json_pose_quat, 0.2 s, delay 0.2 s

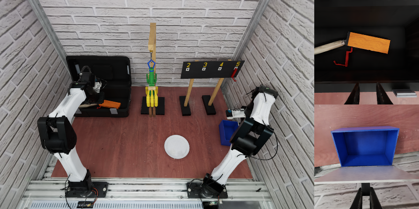R 314 -536 169, -1 -7 -100, 98 -17 0, 12. L 464 308 169, 45 0 -89, -1 -100 0, 26. Camera -140 -39 904, 62 -1 -79, 0 -100 1
{"right": {"position": [0.314, -0.536, 0.169], "rotation": [0.024, 0.765, 0.643, -0.027], "gripper": 0.012}, "left": {"position": [0.464, 0.308, 0.169], "rotation": [0.001, 0.973, -0.003, 0.229], "gripper": 0.026}}

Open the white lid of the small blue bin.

{"right": {"position": [0.314, -0.534, 0.167], "rotation": [0.021, 0.764, 0.644, -0.026], "gripper": 0.010}, "left": {"rotation": [0.001, 0.974, -0.003, 0.228]}}
